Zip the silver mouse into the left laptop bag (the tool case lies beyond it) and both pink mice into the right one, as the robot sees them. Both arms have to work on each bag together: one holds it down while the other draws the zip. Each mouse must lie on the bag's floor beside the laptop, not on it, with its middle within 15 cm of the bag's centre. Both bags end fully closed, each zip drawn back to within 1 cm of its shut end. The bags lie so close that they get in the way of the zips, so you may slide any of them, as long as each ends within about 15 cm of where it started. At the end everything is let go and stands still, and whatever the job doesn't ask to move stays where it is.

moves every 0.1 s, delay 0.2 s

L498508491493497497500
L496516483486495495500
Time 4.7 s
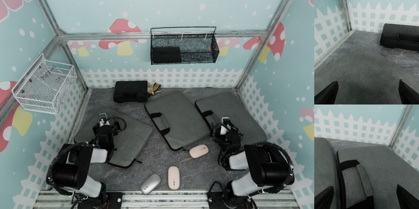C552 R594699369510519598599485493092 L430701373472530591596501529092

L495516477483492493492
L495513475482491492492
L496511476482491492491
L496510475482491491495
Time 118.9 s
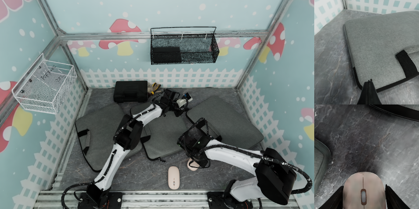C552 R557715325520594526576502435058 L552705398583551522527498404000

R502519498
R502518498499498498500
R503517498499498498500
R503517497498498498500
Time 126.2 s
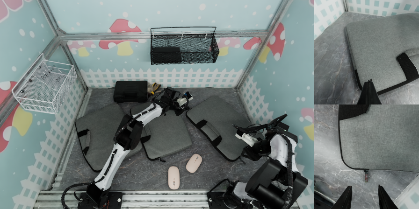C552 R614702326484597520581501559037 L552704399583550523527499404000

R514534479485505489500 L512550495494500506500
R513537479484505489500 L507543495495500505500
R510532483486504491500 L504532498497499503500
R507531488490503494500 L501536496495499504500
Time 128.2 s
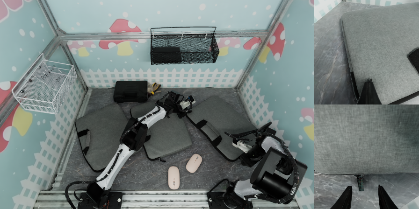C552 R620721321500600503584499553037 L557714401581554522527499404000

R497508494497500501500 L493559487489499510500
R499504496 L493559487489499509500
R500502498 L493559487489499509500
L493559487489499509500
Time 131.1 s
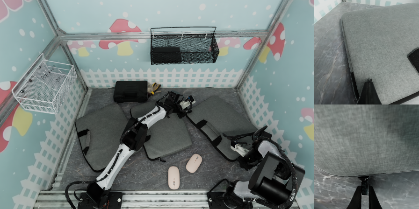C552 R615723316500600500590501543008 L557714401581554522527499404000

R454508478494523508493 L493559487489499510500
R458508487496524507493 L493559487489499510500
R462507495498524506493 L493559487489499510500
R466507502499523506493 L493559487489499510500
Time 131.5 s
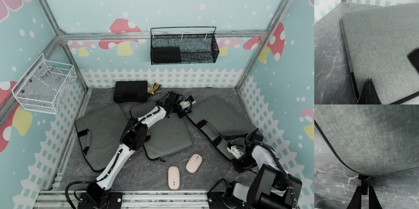C552 R606723312500600499596501528008 L557714401581553522527499404000

R469506508500522505493 L493559487489499510500
R473506513502522505493 L493559487489499510500
R476505519504521504493 L493559487489499510500
R477504522504522504493 L493559487489499510500
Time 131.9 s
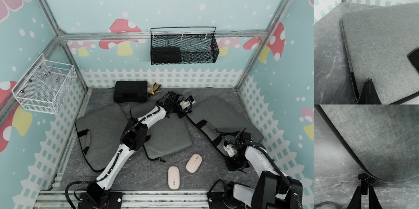C552 R598723314499600500599501510008 L557714401581553522527499404000

R477504525505522504493 L493559487489499510500
R476503530509522503493 L493559487489499510500
R476502534512521503493 L493559487489499510500
R474502539516516502493 L493559487489499510500
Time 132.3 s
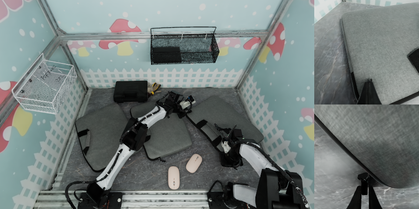C552 R593723317499600501600501494008 L557714401581553522527499404000

R474502541517511502493 L493559486489499510500
R473500545519507501492 L493559487489499510500
R472499546520506501492 L493559487489499510500
R471498546520505501492 L493559487489499510500
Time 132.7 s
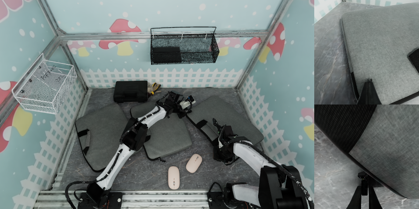C552 R585723327502599513598501479008 L557714401581553522527499404000

R470496547519504502492 L493559487489499510500
R469496547518503502492 L493559487489499510500
R468497547518503502492 L493559487489499510500
R466497548518502502493 L493559487489499510500
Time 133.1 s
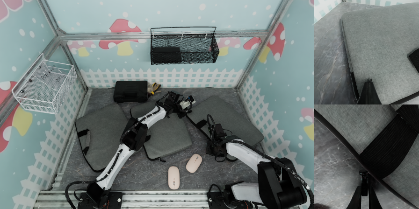C552 R579723337506596527597501475008 L557714401581553522527499404000

R465497547518501502493 L493559487489499510500
R471497537514499503493 L493559487489499510500
R472499534513498503493 L493559487489499510500
R472500531511497503493 L493559487489499510500
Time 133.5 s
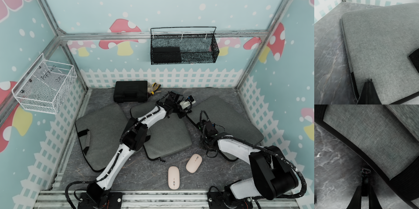C552 R572723348511592538596501472008 L557714401581553522527499404000

R471500531511497503493 L493559487489499510500
R475500525508497504493 L493559486489499510500
R477501521507496504493 L493559487489499510500
R477502519506496505493 L493559486489499510500
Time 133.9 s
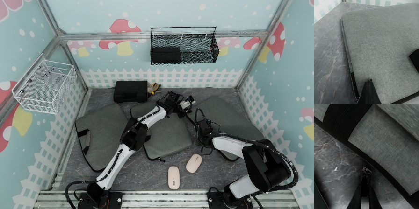C552 R568723354513588545596501472008 L557714401581553522527499404000

R477502518505496504493 L493559487489499510500
R478503517504496504493 L493559487489499510500
R478503516504496505493 L493559487489499510500
R479504514503496505493 L493559487489499510500
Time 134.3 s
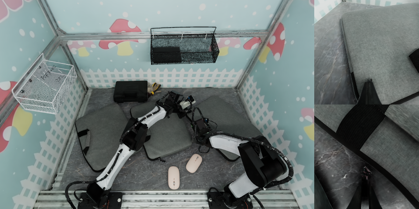C552 R566723357513586548596501473008 L557714401581553522527499404000

R479504513503497505493 L493559487489499510500
R480504512502497505493 L493559487489499510500
R482504509502497505493 L493559487489499510500
R483504506501497505493 L493559487489499510500
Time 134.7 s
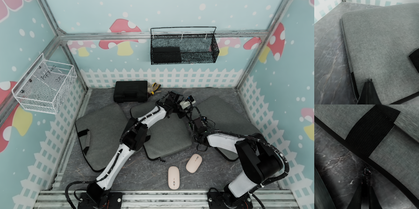C552 R564723361513585551596501473008 L557714401581553523527499404000

R484504505501497505493 L493559486489499510500
R484504504501497505493 L493559486489499510500
R485504504501497505493 L493559487489499510500
R485504504500497505493 L493559487489499510500
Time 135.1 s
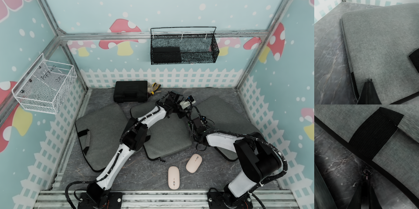C552 R563723362514584552596501473008 L557714401581553523527499404000

R485504504500497505493 L493559487489499510500
R485504504500497505493 L493559487489499510500
R492502502500498503493 L493559486489499510500
R500500500500500500493 L493559487489499510500
R500500500500500500514 L493559487489499510500
R499500500500500500510 L493559487489499510500
R499500499500499501507 L493559486489499510500
R499500501 L493559487489499510500
R498499502 L493559487489499510500
R499498502 L493559487489499510500
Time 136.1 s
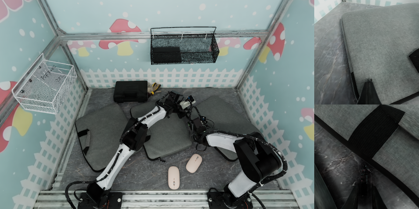C552 R563723361513585551596501473017 L557714401581553523527499404000

R499498502 L493559486489499510500
R498497502501500501507 L493559487489499510500
R499496502502500501507 L493559487489499510500
R499490502503500501500 L493559486489499510500
R499483502505500502500 L493559486489499510500
R499471501505498502500 L493559487489499510500
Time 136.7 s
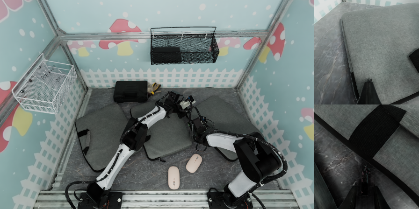C552 R563723361513585551596501474023 L557714401581553523527499404000

R500462501503496501500 L493559487489499510500
R500460501501487499500 L493559487489499510500
R499460503500480498500 L493559487489499510500
R505467506501474498500 L493559486489499510500
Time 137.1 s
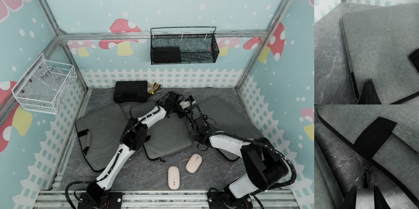C552 R563717360510583554597504476023 L557714401581553523527499404000

R510474507501471498500 L493559487489499510500
R516482509501470498508 L493559487489499510500
R517487509501468498508 L493559487489499510500
R518490509501467498509 L493559487489499510500
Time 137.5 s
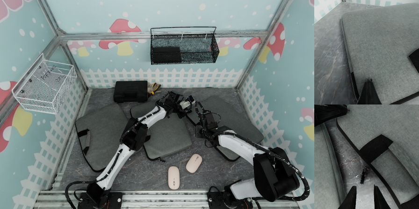C552 R565709361500583555600504494023 L557714401581553523527499404000

R518490509502465498505 L493559487489499510500
R516489510503466499508 L493559486489499510500
R514488511503468499506 L493559487489499510500
R508490510503473499500 L493559487489499510500
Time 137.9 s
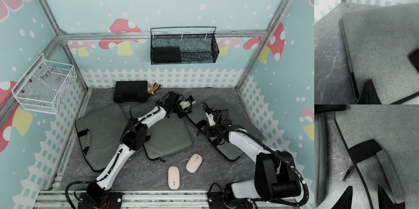C552 R576708363487585552598502521036 L557714401581553523527499404000

R505491508503478500505 L493559487489499510500
R504492507502483500505 L493559486489499510500
R505492507502487501500 L493559487489499510500
R505492508502490501500 L493559487489499510500
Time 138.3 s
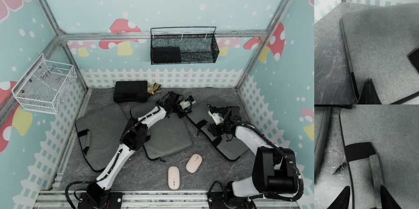C552 R582707365477585548591501542044 L557714401581553523527499404000

R505492507502492501500 L493559486489499510500
R505492507502493501500 L493559487489499510500
R505492507502493501500 L493559487488499510500
R504492507502494501500 L493559486489499510500
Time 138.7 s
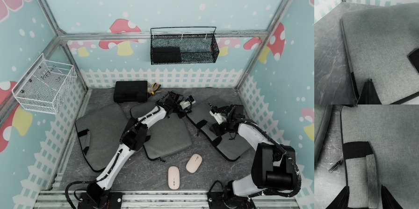C552 R584707366473585546587501549045 L557714401581553523527499404000

R502492507502495501500 L493559486489499510500
R500493506501496502500 L492559486488499510500
R499493505501497502500 L493559486488499510500
R499493505 L493559486488499510500
